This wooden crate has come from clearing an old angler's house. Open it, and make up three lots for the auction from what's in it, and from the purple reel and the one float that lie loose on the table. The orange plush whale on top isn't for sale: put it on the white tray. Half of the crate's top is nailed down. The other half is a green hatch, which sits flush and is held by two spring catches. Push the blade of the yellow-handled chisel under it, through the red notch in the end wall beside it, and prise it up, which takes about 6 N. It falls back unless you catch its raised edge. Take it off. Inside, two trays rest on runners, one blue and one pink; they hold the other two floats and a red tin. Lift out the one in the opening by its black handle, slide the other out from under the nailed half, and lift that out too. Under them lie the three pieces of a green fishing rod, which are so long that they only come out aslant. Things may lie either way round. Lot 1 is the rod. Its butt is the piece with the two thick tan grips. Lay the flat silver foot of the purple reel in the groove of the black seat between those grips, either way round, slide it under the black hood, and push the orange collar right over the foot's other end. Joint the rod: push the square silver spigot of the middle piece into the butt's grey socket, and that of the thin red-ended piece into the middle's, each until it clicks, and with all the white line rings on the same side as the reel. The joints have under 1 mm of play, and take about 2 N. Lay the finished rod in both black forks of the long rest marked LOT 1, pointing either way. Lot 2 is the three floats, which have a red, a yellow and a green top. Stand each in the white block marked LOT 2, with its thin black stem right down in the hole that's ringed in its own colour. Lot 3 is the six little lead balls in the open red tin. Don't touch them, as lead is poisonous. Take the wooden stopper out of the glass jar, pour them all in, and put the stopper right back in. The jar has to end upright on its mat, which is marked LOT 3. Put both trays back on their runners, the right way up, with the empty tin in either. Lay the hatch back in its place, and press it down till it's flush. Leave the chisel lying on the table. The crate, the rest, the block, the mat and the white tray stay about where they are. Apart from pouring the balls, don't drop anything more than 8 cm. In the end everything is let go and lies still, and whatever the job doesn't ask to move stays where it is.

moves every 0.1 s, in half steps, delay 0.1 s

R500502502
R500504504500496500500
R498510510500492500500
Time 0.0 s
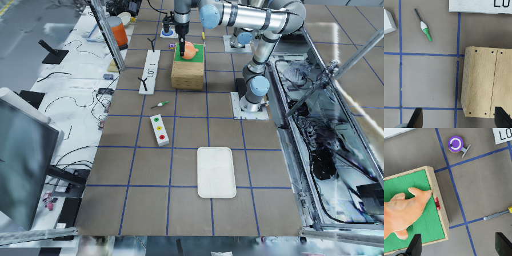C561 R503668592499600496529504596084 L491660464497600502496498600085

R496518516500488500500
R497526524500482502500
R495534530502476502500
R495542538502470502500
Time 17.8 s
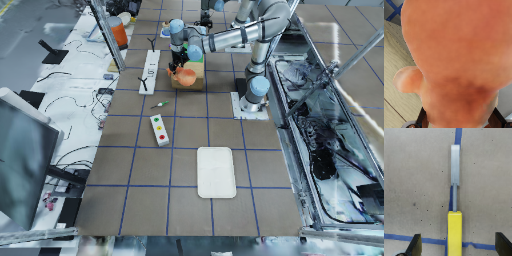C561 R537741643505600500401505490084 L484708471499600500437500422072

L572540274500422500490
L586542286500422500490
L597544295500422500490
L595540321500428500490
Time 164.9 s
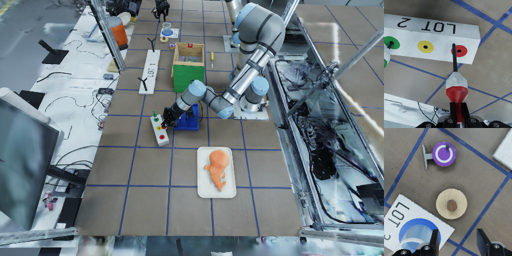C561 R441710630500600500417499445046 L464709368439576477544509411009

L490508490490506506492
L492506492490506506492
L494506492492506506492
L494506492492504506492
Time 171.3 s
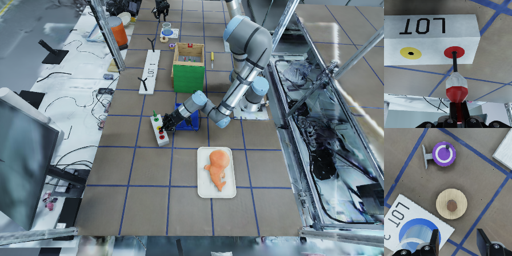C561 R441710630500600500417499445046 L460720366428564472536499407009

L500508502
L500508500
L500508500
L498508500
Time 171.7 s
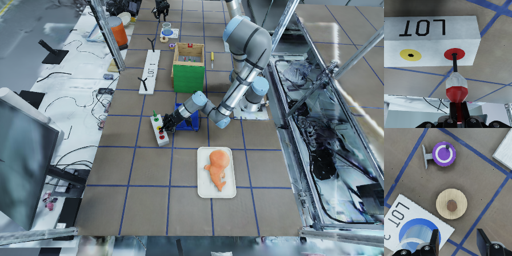C561 R441710630500600500417499445046 L460721366428564472536499407009

L498508500
L498508500
L500506502
L500506502
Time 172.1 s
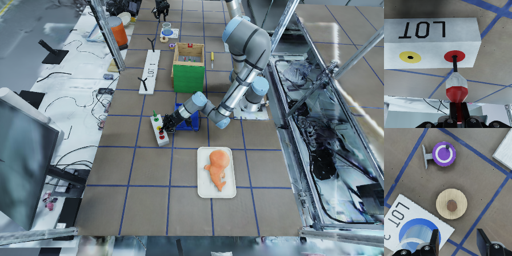C561 R441710630500600500417499445046 L460722366428564472536499407009

L500506502
L500508502
L500510500
L498510500
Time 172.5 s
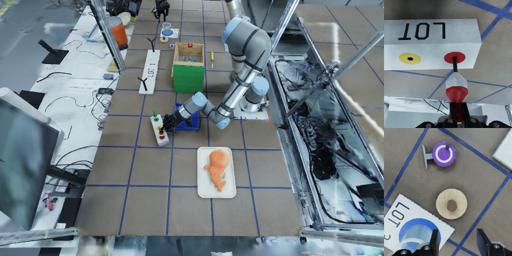C561 R441710630500600500417499445046 L460722366428564472536499407009

L498510500
L498506500
L500504500
L500502502
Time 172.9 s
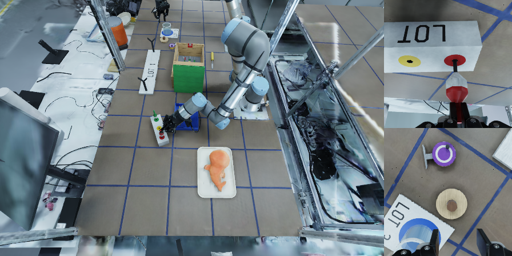C561 R441710630500600500417499445046 L460724366428564472536499407009

hold
hold
L500500502500500502518
L498500500500500502518
L498500500500500502518
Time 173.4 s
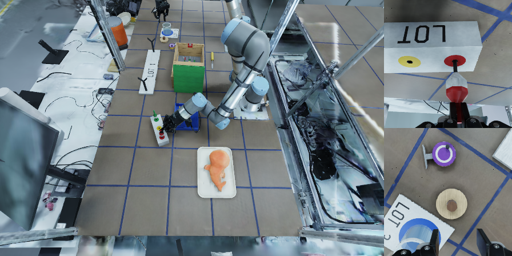C561 R441710630500600500417499445046 L460724366428564471536499407009

L498500500500502500518
L500500500500500500513
hold
hold
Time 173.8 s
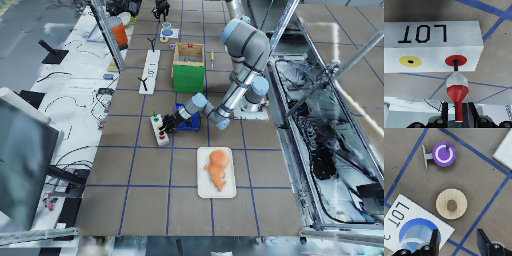C561 R441710630500600500417499445046 L460724366428563472536499407026

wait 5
L522470507
L544442517
L563406524
L575380528
L573366528
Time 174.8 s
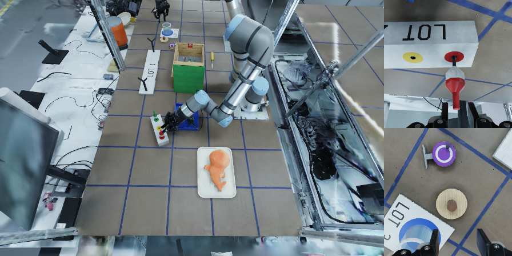C561 R441710630500600500417499445046 L464718368428563471536499407026

L571360528
L553394523
L534428515
L520460509
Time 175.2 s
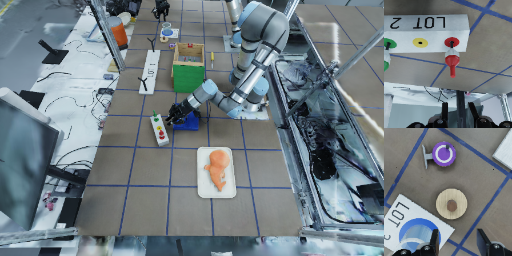C561 R441710630500600500417499445046 L472702371428563471536499407026

L510482506
L504492502
L502498502
hold
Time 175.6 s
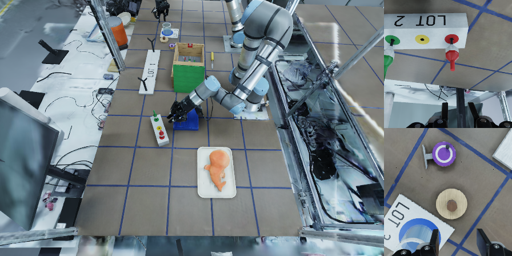C561 R441710630500600500417499445046 L474699371428563471536499407026

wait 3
L498504502500502498500
L496514508496506492500
L494530518490512482500
L491550532483522470500
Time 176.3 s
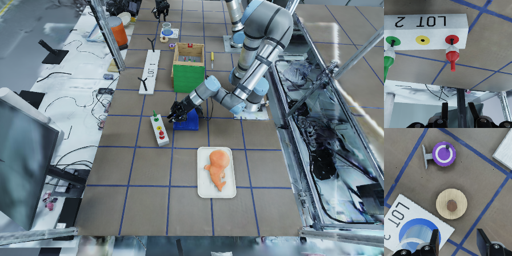C561 R441710630500600500417499445046 L474699372429564472535498406026

L489570548475530459500
L490588562469540449500
L492602578462552437500
L498612590456562429500
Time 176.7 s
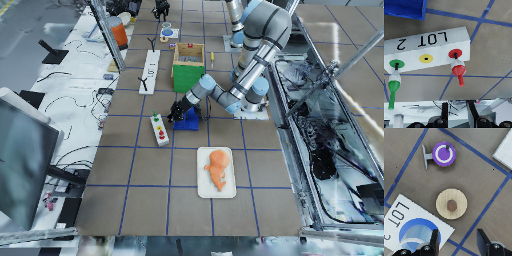C561 R441710630500600500417499445046 L473707377436572473523485404026

L507618602452572421500
L515618610450582413500
L525614613448590409500
L533606615447598405500
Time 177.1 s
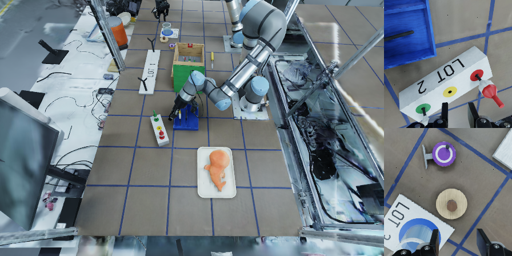C561 R441710630500600500417499445046 L473721389454585474488465407026

L541594613447602405500
L547580609449606405500
L549566603452606407500
L548552593456602411500
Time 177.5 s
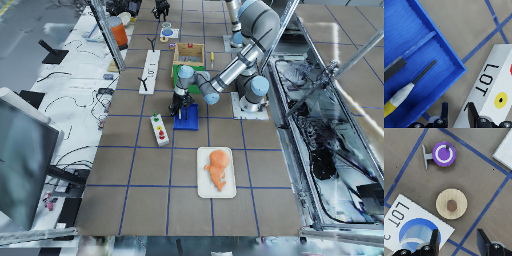C561 R441710630500600500417499445046 L478733402477592469438462432026

L544538585460596417500
L540528573464588425500
L532518561470576435500
L525510547477562447500
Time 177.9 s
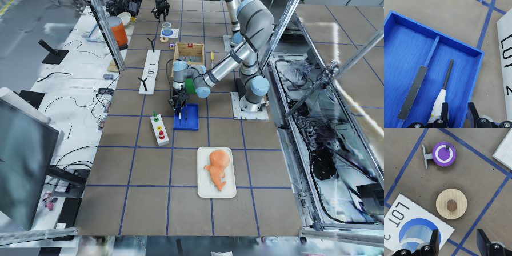C561 R441710630500600500417499445046 L484738413495591458407481469026

L517506536483544460500
L511502522487528474500
L506502514494516484500
L502500506496508492500
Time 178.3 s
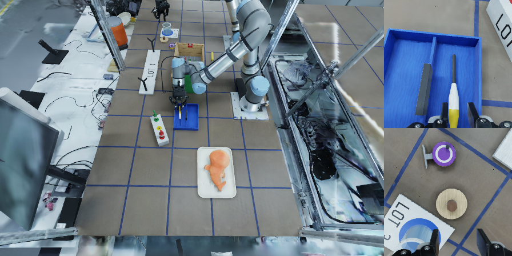C561 R441710630500600500417499445046 L486739417502587451400497491026

L500500504498504496500
hold
hold
hold
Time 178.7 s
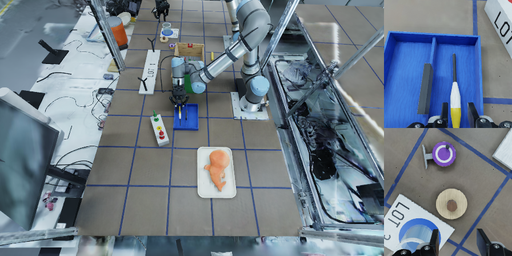C561 R441710630500600500417499445046 L486739418503587450400499493026

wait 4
L500510500
L502518498
L502524498
L502528498
L502528498
L502526498
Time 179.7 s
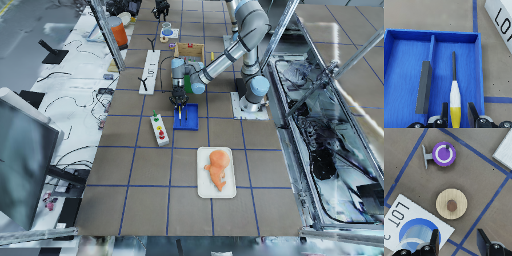C561 R441710630500600500417499445046 L486742418503586450400499494026

L502520498
L502518500
L502518500
L502518500
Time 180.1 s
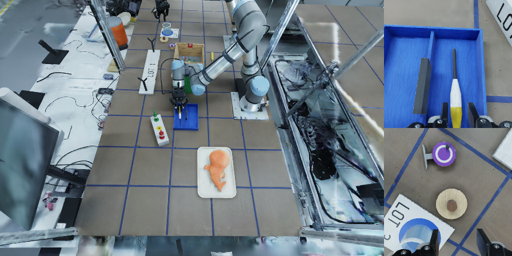C561 R441710630500600500417499445046 L486744418503586450400499494026

L502518500
L502514500
L500514498
L500512498
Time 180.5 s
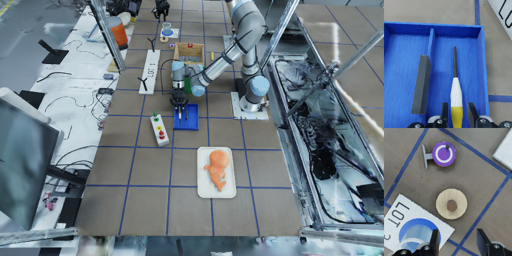C561 R441710630500600500417499445046 L486746418503586450400500494026

L500512498
L502512500
L502510500
L502510500
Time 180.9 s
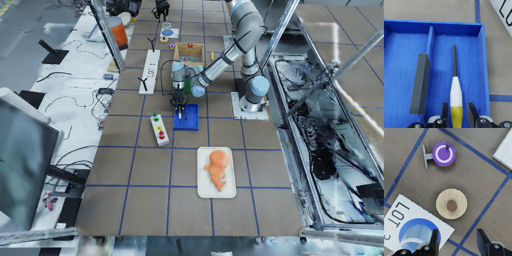C561 R441710630500600500417499445046 L486747418503586450400499494026

L502508500
L502508500
L502508498
L500508498
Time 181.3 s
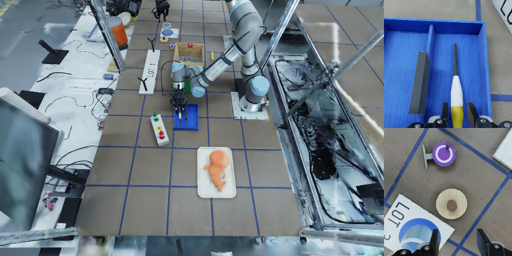C561 R441710630500600500417499445046 L486748418503586450400500494026

L500510498
L500510500
L502510500
L502510500
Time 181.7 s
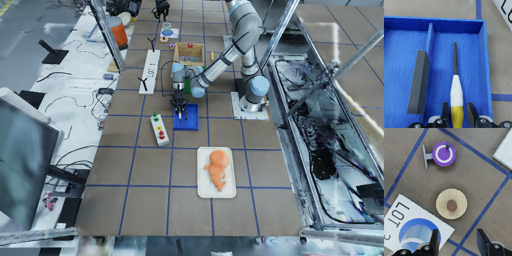C561 R441710630500600500417499445046 L486749418503586450400499494026

L502508500
L502506500
L500504498
hold
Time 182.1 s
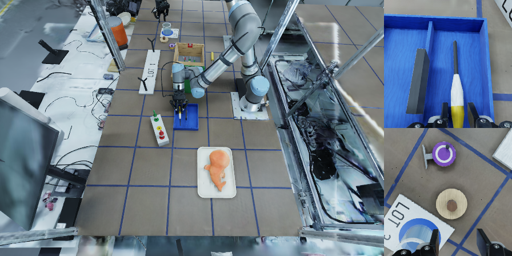C561 R441710630500600500417499445046 L486750418503586450400500494026

hold
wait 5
L500500502500500500474
L500500502500500500474
L500500502500500500474
